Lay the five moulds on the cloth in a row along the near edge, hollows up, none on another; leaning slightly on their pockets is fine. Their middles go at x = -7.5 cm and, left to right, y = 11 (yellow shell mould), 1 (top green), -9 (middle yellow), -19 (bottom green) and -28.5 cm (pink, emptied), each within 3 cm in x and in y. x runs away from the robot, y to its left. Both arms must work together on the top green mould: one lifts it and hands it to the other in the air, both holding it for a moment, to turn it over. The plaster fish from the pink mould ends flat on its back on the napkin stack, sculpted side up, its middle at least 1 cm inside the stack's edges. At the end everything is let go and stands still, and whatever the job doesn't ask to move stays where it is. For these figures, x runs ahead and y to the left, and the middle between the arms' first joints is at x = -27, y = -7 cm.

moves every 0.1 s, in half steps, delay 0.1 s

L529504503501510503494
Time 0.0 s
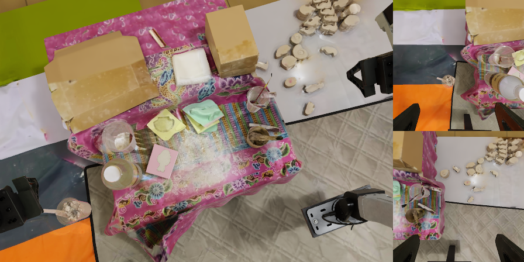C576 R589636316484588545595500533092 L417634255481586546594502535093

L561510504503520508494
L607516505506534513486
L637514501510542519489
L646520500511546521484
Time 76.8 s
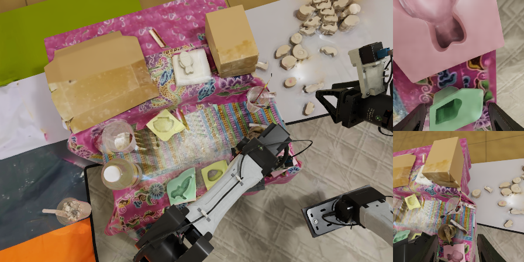C576 R569645308452565559587526542048 L536711272508600498516497401077

L494402515508490495500
L493380525516482493500
L477390538525456490495
L468404556535432486495
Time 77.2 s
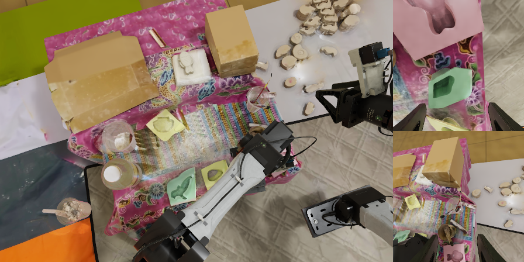C576 R569645308452565559587526542048 L534703270505600496519495402076

L448430562537414488490
L430454554530406494490
L427468551529402498490
L427464551531400497490
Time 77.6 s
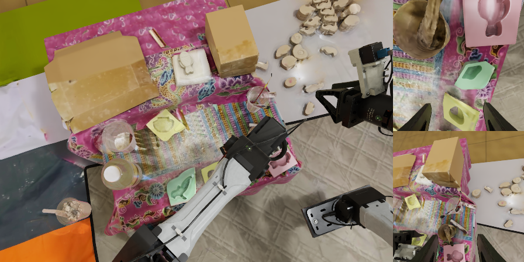C576 R569645308452565559587526542048 L529695278509599514552507415063

L428456554534400494490
L427452556535398492490
L425454557537398493490
L422460558537398493490
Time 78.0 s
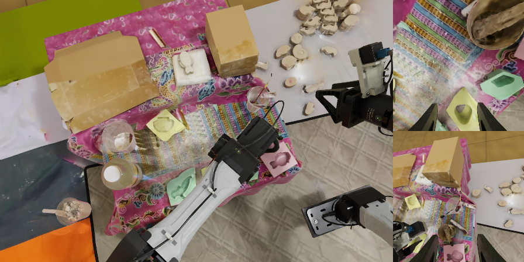C576 R569645308452565559587526542048 L521694284500596528583515447048

L416470558539398494490
L410476560539398494490
L404486560539398494490
L403496561541398494493
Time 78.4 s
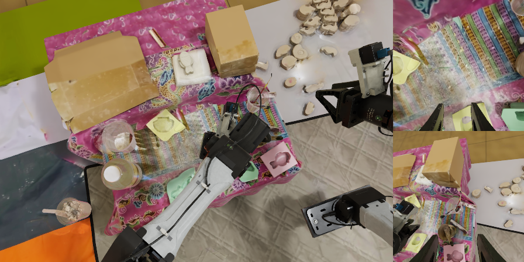C576 R569645308452565559587526542048 L512693291487592538598518492033

L402510559538398495500
L401522556535398498500
L403524557535400498500
L407510563540402496500
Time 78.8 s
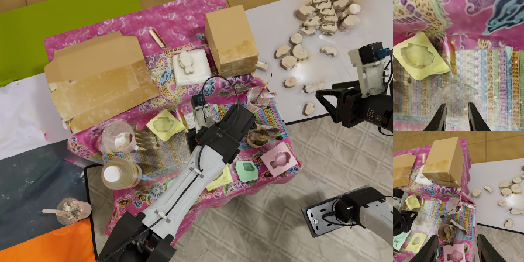C576 R569645308452565559587526542048 L501696297472587540593515533029

L423496560540414496500
L435490552537428499500
L456486537530452501500
L471482525523470502500
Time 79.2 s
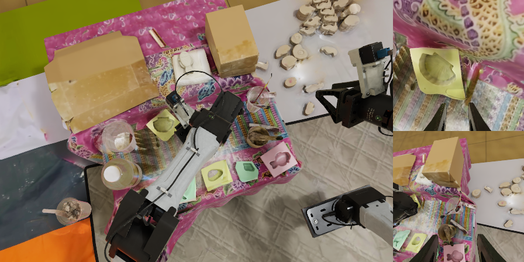C576 R569645308452565559587526542048 L490701305456583534569507572029

L479480520518482503500
L482480519514486503500
L481482516511490504500
L481482516511492504500
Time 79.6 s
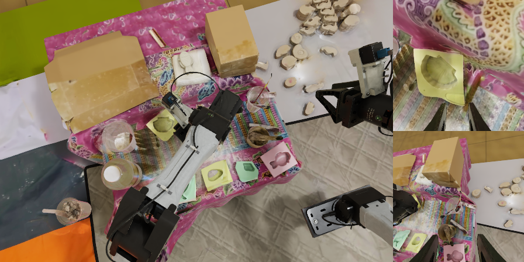C576 R569645308452565559587526542048 L489701306455582534564503576029

L482486512509492505500
L489488506505496504500
L496492505
hold
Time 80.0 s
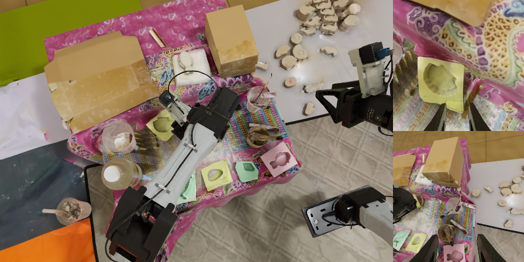C576 R569645308452565559587526542048 L487699307452580536561501579028

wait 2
L497512507502500501500
L494522517501502503500
L484534520
L478544517
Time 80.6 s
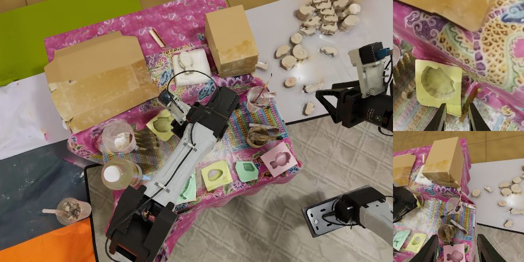C576 R569645308452565559587526542048 L486699309451579538561500579028

L479538511496504505500
L482536502493504506500
L487534495492506505500
L490532492492506505500
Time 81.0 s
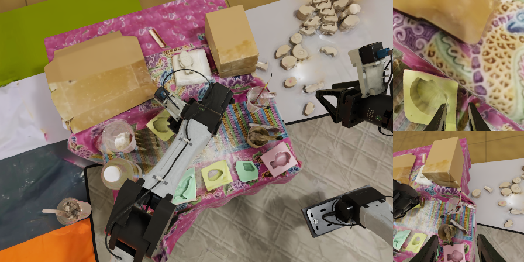C576 R569645308452565559587526542048 L484702313451578539560497580028

L491528490490506505500
L494524489490504505500
L496522488492504503500
L498520489492504503500
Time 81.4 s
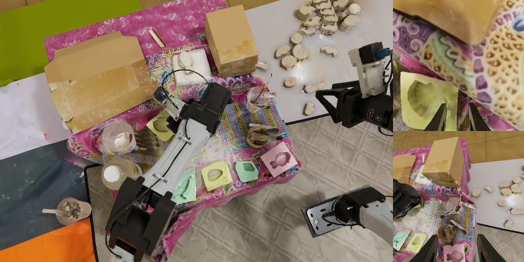C576 R569645308452565559587526542048 L483704313451578539560498580028

L498518489492504503500
L497514490495504502500
L498512493495504502500
L500508496
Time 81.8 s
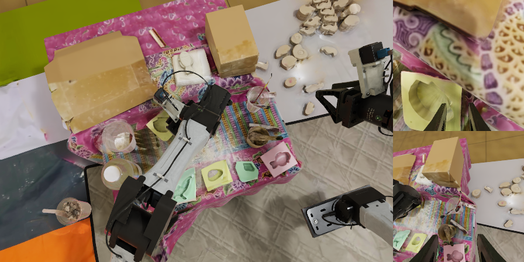C576 R569645308452565559587526542048 L482705312450578538561500579028

hold
hold
hold
hold
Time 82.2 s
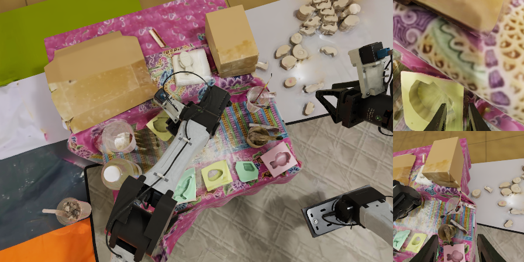C576 R569645308452565559587526542048 L482706312450578537562502579028

hold
L502500501501500498495
L502498501501500498495
L503498499501500498490
L503498499501500498490
L502498501501500498490
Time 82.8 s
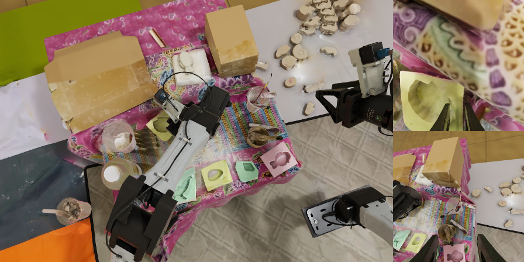C576 R569645308452565559587526542048 L482707312450578537562502579018

L502496501501500498492
L503494503501500498493
L503494503501500498493
L503494503501500498495
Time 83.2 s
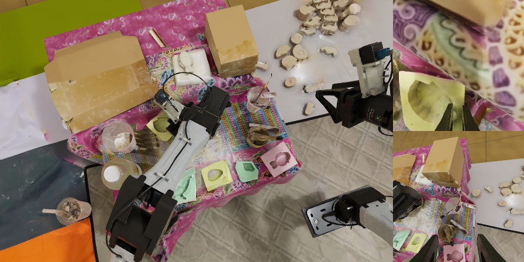C576 R569645308452565559587526542048 L482707312450578537562502579013

L503494503501500498505
L513480499
L526466495
L547448477500512500500
